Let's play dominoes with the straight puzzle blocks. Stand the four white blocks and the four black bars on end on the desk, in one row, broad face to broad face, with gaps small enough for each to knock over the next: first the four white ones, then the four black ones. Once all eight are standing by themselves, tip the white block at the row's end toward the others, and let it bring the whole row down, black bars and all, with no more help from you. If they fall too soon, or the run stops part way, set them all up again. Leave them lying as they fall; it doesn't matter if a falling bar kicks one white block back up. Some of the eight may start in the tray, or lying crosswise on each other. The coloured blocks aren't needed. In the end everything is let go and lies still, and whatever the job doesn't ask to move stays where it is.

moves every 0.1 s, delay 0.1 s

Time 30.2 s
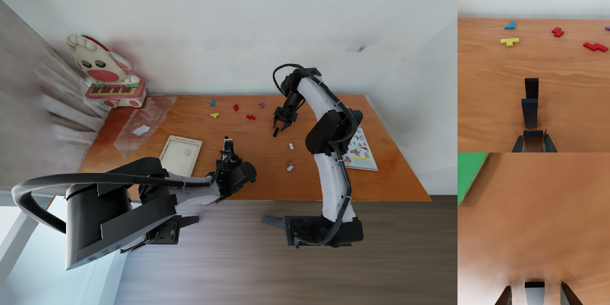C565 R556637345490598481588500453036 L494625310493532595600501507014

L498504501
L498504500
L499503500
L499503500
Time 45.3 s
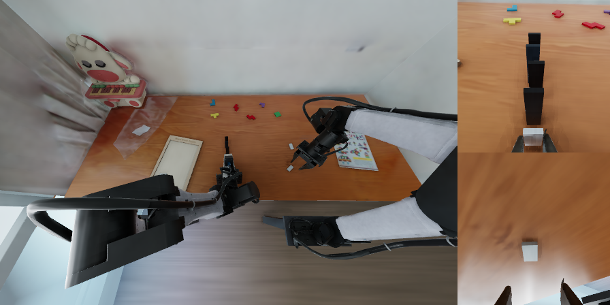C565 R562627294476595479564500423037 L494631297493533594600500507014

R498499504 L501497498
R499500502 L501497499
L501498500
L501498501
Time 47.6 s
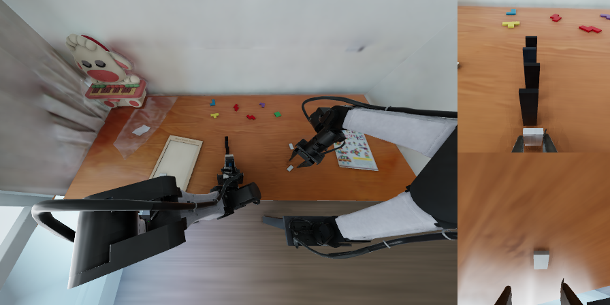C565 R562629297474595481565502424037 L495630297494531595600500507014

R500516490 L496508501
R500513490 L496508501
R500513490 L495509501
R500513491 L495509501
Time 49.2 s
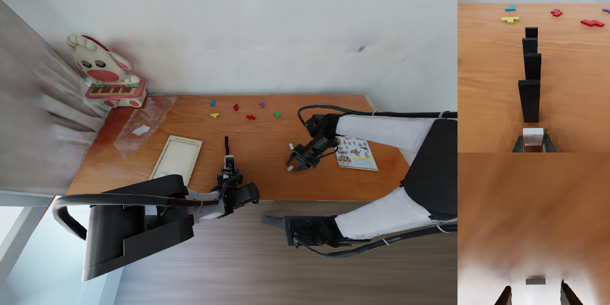C565 R562636295474594479565501424037 L495633297494532595600501506014

hold
hold
hold
R500500500500500500471 L499501500500500500538
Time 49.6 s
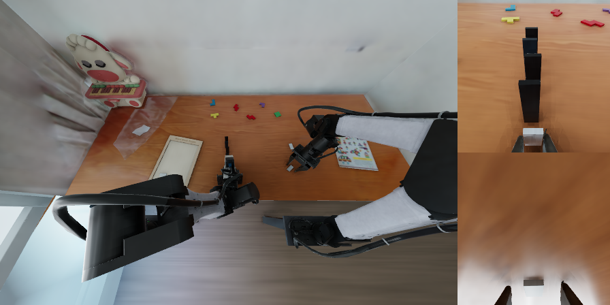C565 R562636294474594478565500424037 L495633297494532595600501506014

R500500500500500500471 L499501500500500500538
R500500500500500500488 L500500500500500500524
R500500500500500500495 L502497500
R500500500500500500495 L502497500
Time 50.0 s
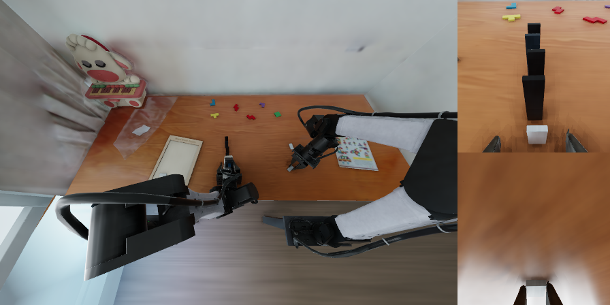C565 R562636294474594478565500424014 L494634297493532594600502506050

R500500500500500500495 L502497500
R500494500 L502492497
R500488500 L503487493
R498479502502499499490 L503478487
R496471504504499499490 L506467484502499495500
R489468510511497498490 L506461482502498489500
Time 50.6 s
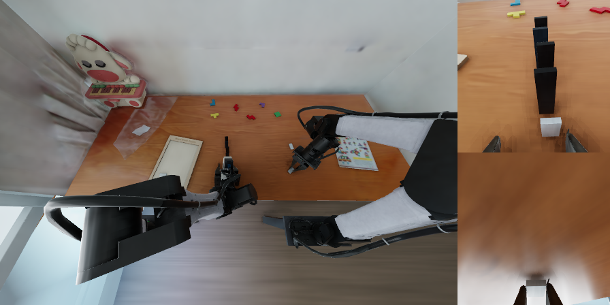C565 R562635292474593474565497424014 L491634295490535593599511506050

R482469514516496496490 L505458483502495484500
R475475511518493494490 L498461487499491480500
R473481507518493493490 L494466489497488476500
R473488501518493491490 L489474491494486472486
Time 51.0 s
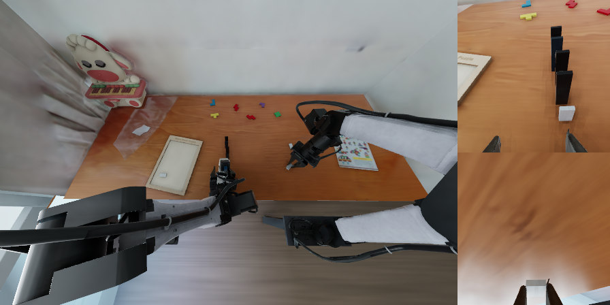C565 R556627294477596487569506428014 L486626289486539591599511510050

R474491498517494491490 L487480493491484470486
R475492498517495490490 L484485494489484470493
R477492499518496490490 L480489496488483472500
R477493500519496490490 L476493495487483475500
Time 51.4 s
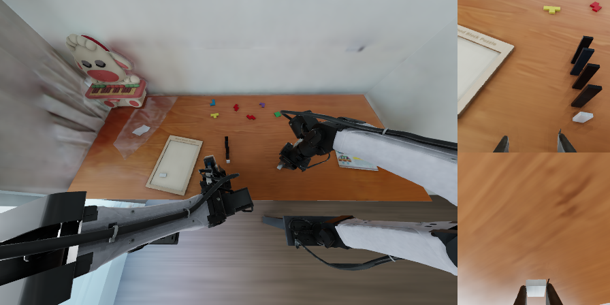C565 R545626293485599503577514438014 L480620287483551584597492525037

R478493500519496490490 L472498494485483478500
R478493501519496490490 L471500493484483479500
R478494502520496490490 L471500493484484479500
R479493503520496490490 L471501493484485479500
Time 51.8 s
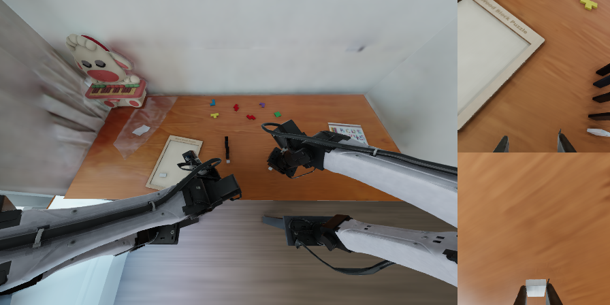C565 R536627291492598520584518449014 L470618287480566572587479544037

R479492503521496490490 L471502492484485480500
R479492504522496491490 L472503492484486481500
R479492504522496491490 L473503491484486482500
R480493504521496490490 L473503491483487482500
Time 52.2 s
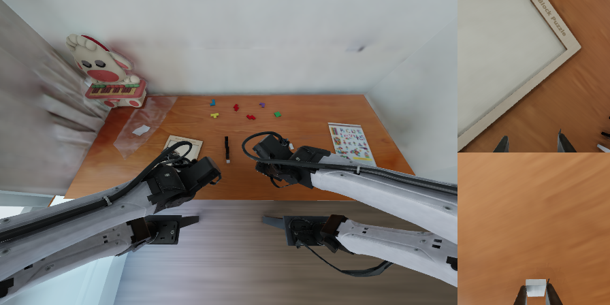C565 R526628291496592538590520461014 L459617287482580558573472562037

R479495504521496490490 L474503491483488482500
R479497504521496490490 L475504490483489481500
R480497504521495490490 L477504490483490482500
R480496504522495489490 L478503490484491482500
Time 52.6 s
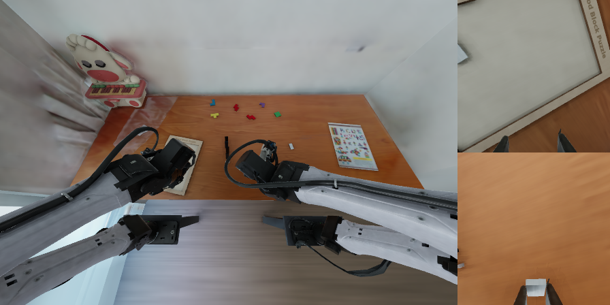C565 R517628291498583555594520473014 L447618286487591540554473579037

R480496504522495489490 L479502491484492481500
R479496504522495489490 L480500492485492480500
R477495505523494490490 L482498494486492480500
R476494506523493490490 L484496498488493480500
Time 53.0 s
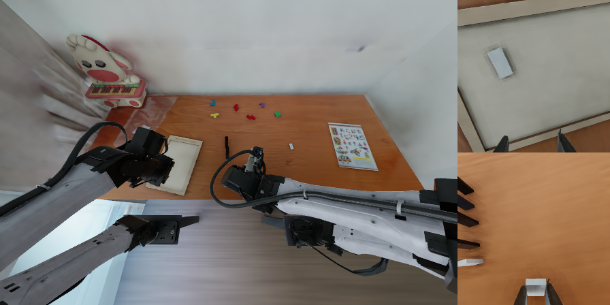C565 R509631291499571570597517484014 L436620284497598521535481592037

R476494505523493489490 L485494503489493480500
R478495505522494488490 L485493506491493480500
R480495504520494489490 L487493507493494482500
R483493504517495490490 L492493507496496485500
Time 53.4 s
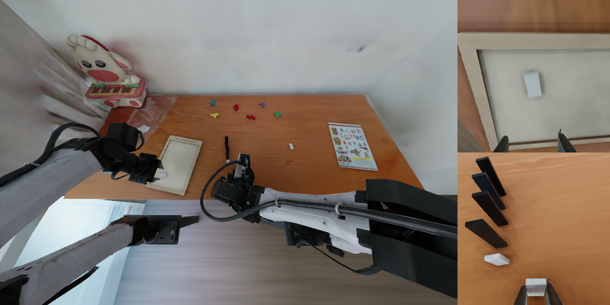C565 R500634292497556582599512495014 L426621283511599504518494598037

R486492503515496491490 L495495508498497488500
R487493502513496492490 L496497508499497490500
R487493502512496493490 L496498508499497492500
R489494500511497493490 L497497507499498493500
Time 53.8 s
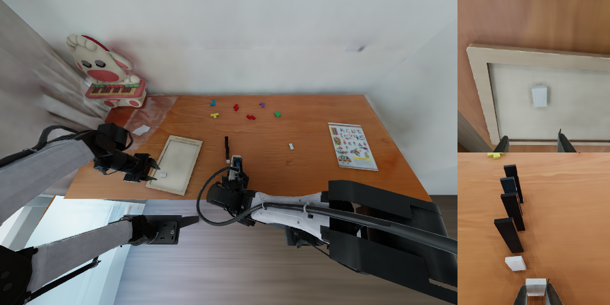C565 R496635294495546589600508502014 L422622283522598499511499599037

R492496499509498493490 L498495508500498494500
R493497499508498494490 L499497508500498495500
R492496499509498495490 L501499508500497495500
R492496498508498495490 L502499507499497495500
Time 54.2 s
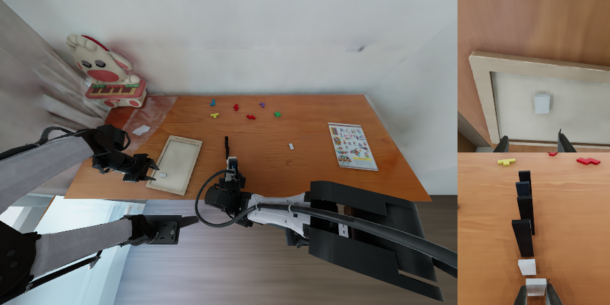C565 R493635295494539592600505505014 L421624283527596495509502600037

R496498497506498494490 L502497508501497496500
R499497497504499495490 L501495509502498497500
R500497497503500496490 L501493509503499498500
R500497496503500497490 L501494509503499498500
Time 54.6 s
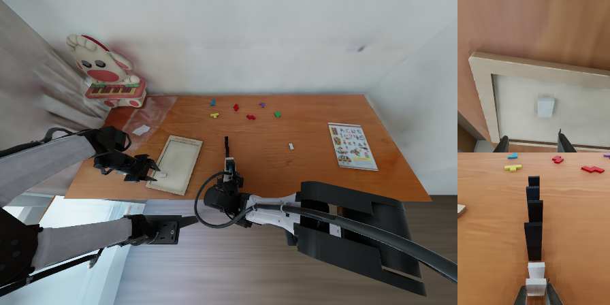C565 R492635295493536593600502507014 L421625283530595493507505600037

R500497496503500497490 L500493509503499499500
R500498496503500497490 L500493509503499499500
R500498497 L500495507
L501497504
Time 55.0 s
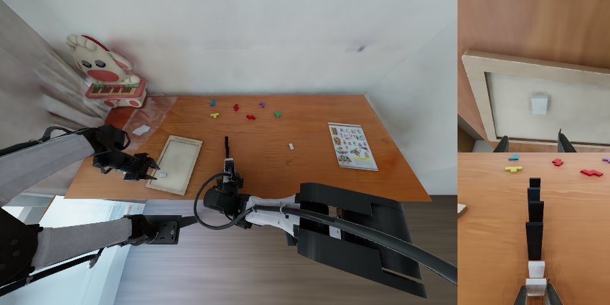C565 R492635294493535594600499508014 L421624284530595495507503600037

L500498502
L500498501
hold
hold
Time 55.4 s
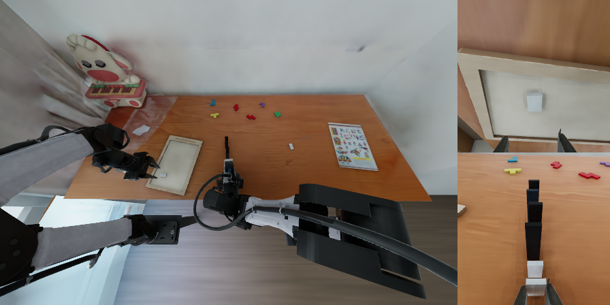C565 R492635294494533594600498507014 L421624285531595496507502600037

hold
R499504501 L500507500
R499506502 L499512501
R500507502 L500515499
R501506502 L501518495497499499500
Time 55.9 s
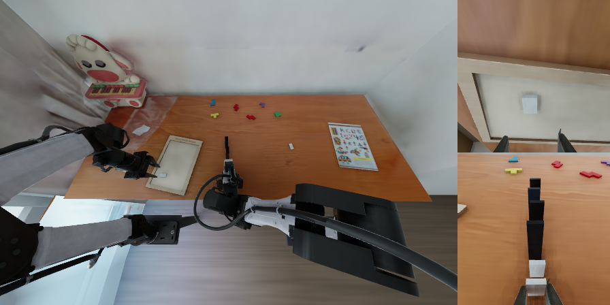C565 R492636294494533594600499507014 L421624286530595498507500600037

R501505502 L502518492496499499500
R501505502 L503518489495499499500
R502504502 L503515489496499499500
R502504502 L503515489496499499500
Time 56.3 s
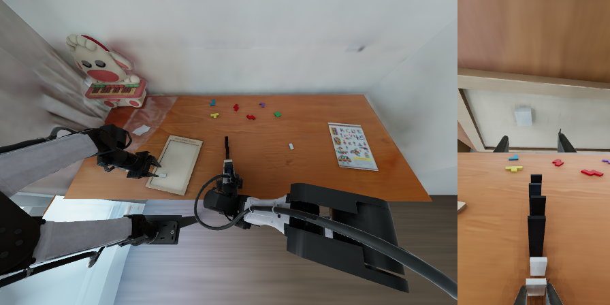C565 R492637294493533594600499507014 L420627287530595499507499600037

R501505502 L503516489496499499500
R502505502 L503515489496499499500
R502503502 L503513489496499499500
R501502502 L503512489496499499500
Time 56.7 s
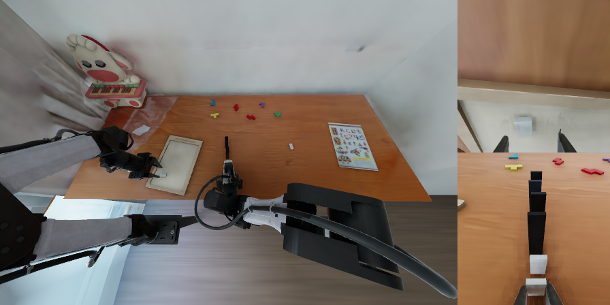C565 R492638294493533594600499508014 L421630287530595499506499600037

R501502502 L503511489496499499500
R502502502 L503510489496499499500
R501501502 L503509489496499499500
R501501501 L503509490496499499500
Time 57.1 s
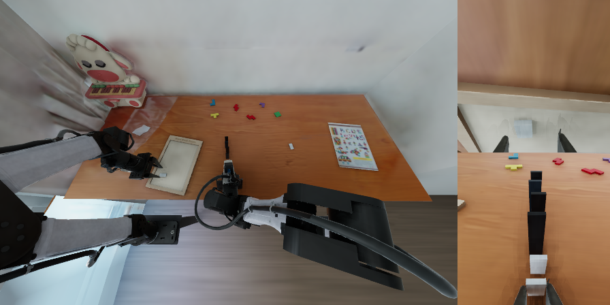C565 R492638294493533594600499508014 L421630287530595499506500600037

L502507492497499499500
L501504496
L500501498
hold
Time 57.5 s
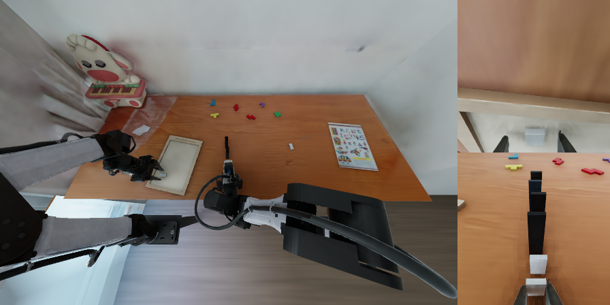C565 R492638294493533594600499508014 L421632285531595496505502600037

hold
hold
R500501501499500501537 L500500500500500500471
R500501501499500501537 L500500500500500500471
R500500501499500501524 L500500500500500500488
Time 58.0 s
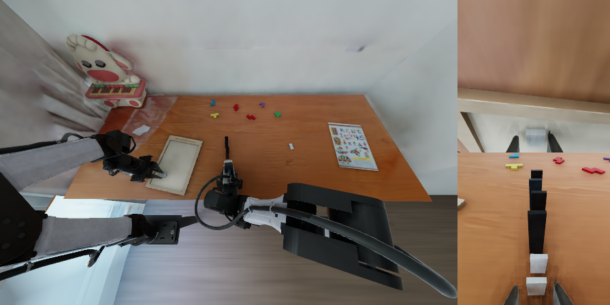C565 R492638294493534594600499508037 L421632285531595496505502600017

L500500500500500500495
L500500500500500500495
R500498501 L500500500500500500495
R500498500
R500493497 L500494500
R501488493 L500488500
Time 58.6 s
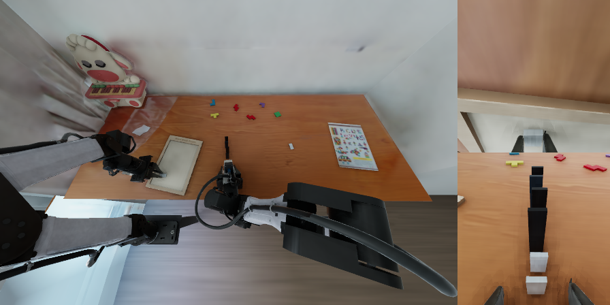C565 R492639294493535593600498508049 L421632285531595496505502600014

R500477487 L502479502
R498464483502501505500 L503470505504501502490
R502458483500500507500 L509468512509504505490
R507458487498501508500 L516471514512507508490
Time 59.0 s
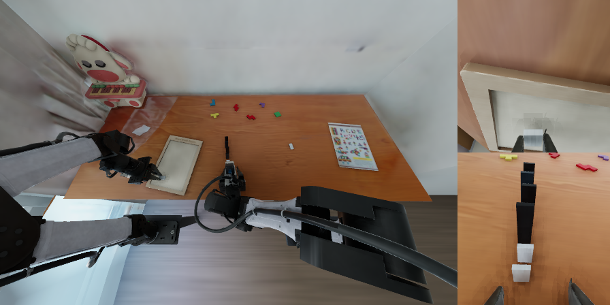C565 R496637291496538592599491508049 L422628282532595493505506600014

R516466496492501508500 L523478511514510511490
R521477501487500507500 L525483508515511514490
R524487506484499506487 L525490503514511516490
R525492510482499505487 L523495499513510518490
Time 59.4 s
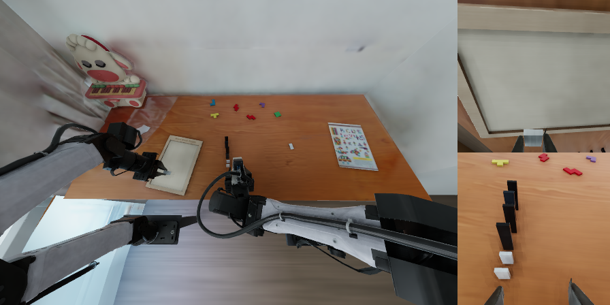C565 R503627289497546589600494507047 L432622285524597505518491598014

R524496510481498503493 L521497499513509518490
R523497509480496502500 L520497500515509519490
R522498509480495502500 L519497501516509519490
R522498509480494502500 L519497502516509519490
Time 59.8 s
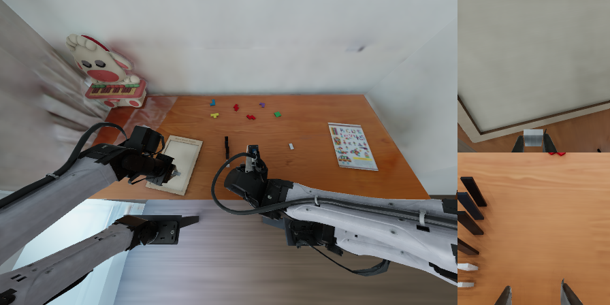C565 R515625294500563578600496503037 L442622283511598516536481591014

R521498509481494502500 L518496503517508519490
R518496510481493503500 L518496505518508519490
R515493513482493504500 L518496506519508519490
R511488517483493505500 L518497506519508519490
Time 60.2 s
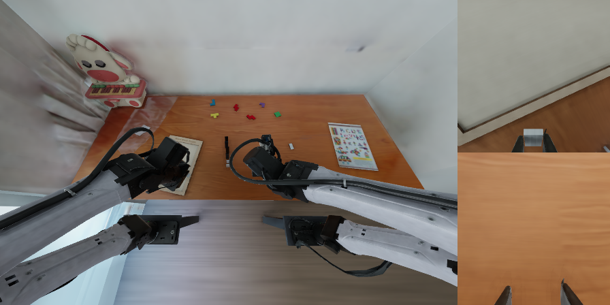C565 R528628296504580560600494502037 L452622282500595530553475581014

R510486519485492506500 L518497507519508519490
R510487519485492506500 L519495508520509518490
R512490519484492504500 L522492510521510517490
R512493520484492504500 L525488512522511516490
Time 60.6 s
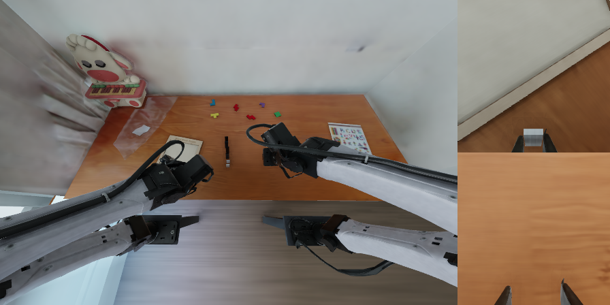C565 R538625300503590543600496502037 L460625280488589543568475569014

R513494521484492504500 L529486514523511515490
R514494521485492504500 L533483516524512513490
R515494523486492504500 L535483515524512513490
R516494524486493504500 L535483514523513513490
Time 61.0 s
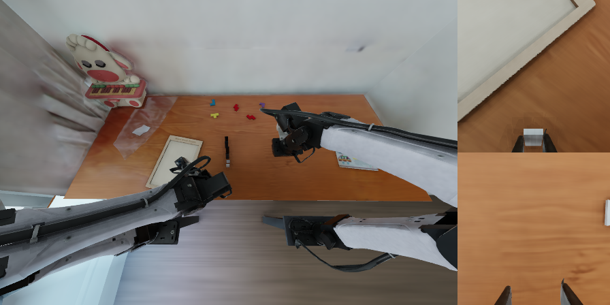C565 R548625304503598522600496504037 L468627281482579559581478554014

R517495525486493504500 L536484513523514514490
R518496525486493504500 L537483512523514514490
R519496526487493504500 L537485512523515515490
R521498526487494503500 L538486512523516515490
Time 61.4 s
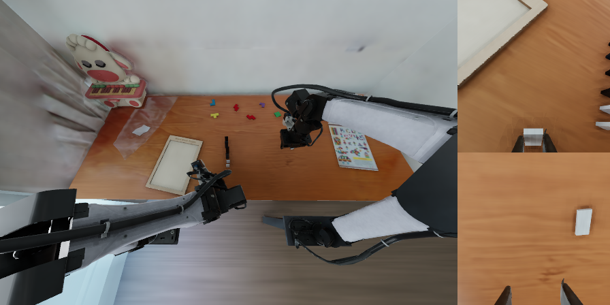C565 R557624309503600501600497505037 L477629282481565574590482539014

R519499525488494503500 L535487511521516516490
R517501523490495503500 L531486510519514515490
R513501521493495503500 L527486508517512514490
R505499517497496503500 L520485506513509510490
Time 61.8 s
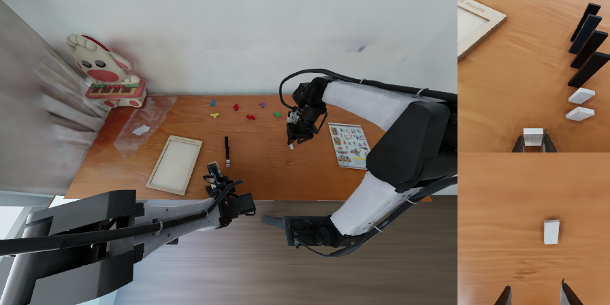C565 R566624313503598482600498507037 L485631284485551585596488524014

R503501514497496503500 L519486505512508509490
R502503512496496503500 L519487505512508508490
R504506512495497502500 L518490503511507509490
R504506511495498502500 L515490502510507510490
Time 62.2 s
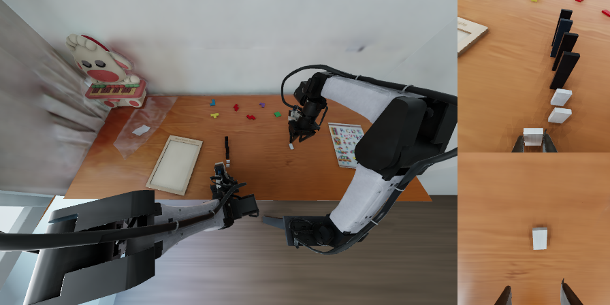C565 R569624315503597475600499509037 L489631286489544589598491517014

R502504510497498502500 L515490502509506508490
R500504510497498502500 L515490502509506508490
R498506508497498501500 L514491501509506509490
R498507508497498501500 L513491500509505508490
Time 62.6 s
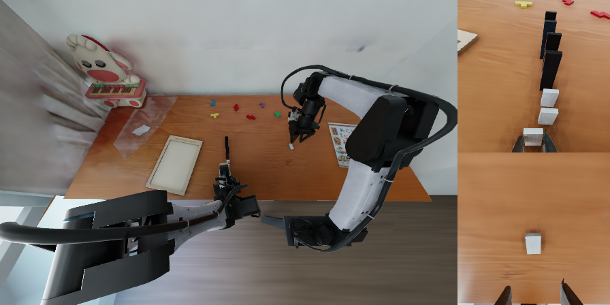C565 R570626316503595469600500509037 L492632287491539592599495512014

R498505506 L509491499507504507490
R497502507 L507491499506503506490
R497500507 L507491499505502504490
R497500507 L506491498505502504490
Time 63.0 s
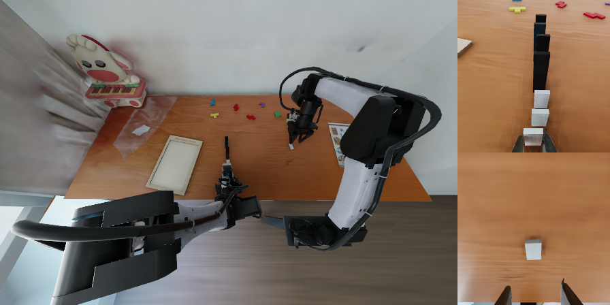C565 R570627316503594465600500509037 L493632287492536593600499509014

R497500506 L506491498505502503490
R498500505 L506492499504501502490
R498500503 L505494500503500501490
R498500501 L504495501
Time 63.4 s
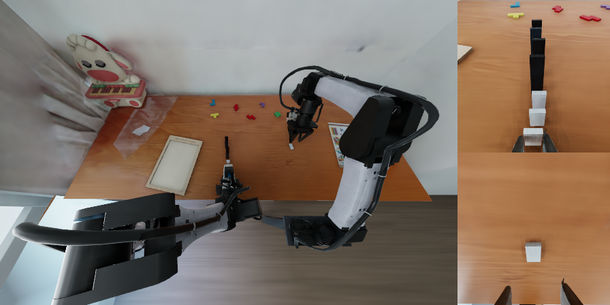C565 R570627318503594467599501510037 L494630287492533594600501507014

L502497500
hold
hold
hold
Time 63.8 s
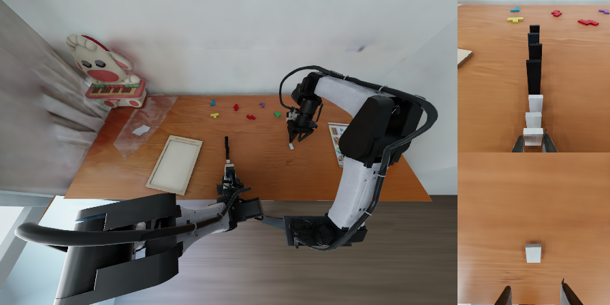C565 R570627318503594467599501511037 L495630287492531595600502508014

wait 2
R499507500 L500504501
R499513499 L499506502
R499516499 L499507502
R500517494 L497508502
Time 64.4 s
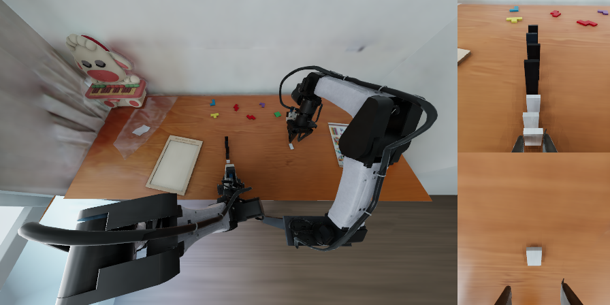C565 R570628319502595468599501511037 L495630287493531595600501508014

R500516493497500500500 L495508502
R500515493 L495508502
R500513494 L494508501
R500513494 L494509501
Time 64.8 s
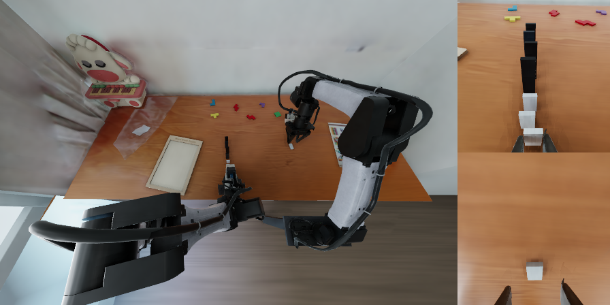C565 R570632319502595468599501511037 L496631287493531595600500507014

R500514494 L494509501
R500513494 L493508501
R500512493 L493507501
R500509494 L493506501
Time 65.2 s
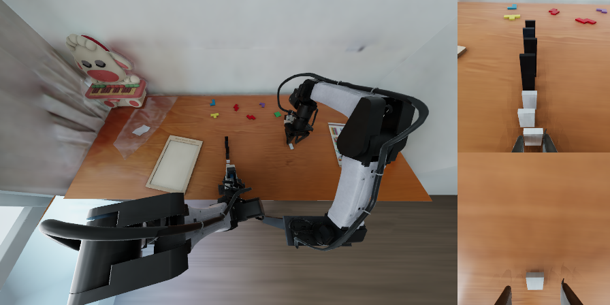C565 R570634319502595468599501511037 L496632287493531595600500507014

R500507494 L493506501
R500507494 L493506501
R500507494 L493506500
R500507494 L494505500
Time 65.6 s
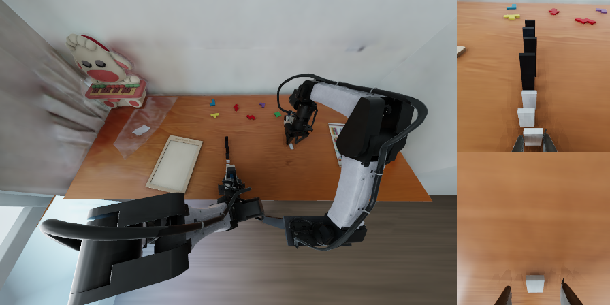C565 R570635319502595468599501511037 L496632287493531595600500507014

R500504495 L496504500
R500502498 L496504500
L497504500
L498504500
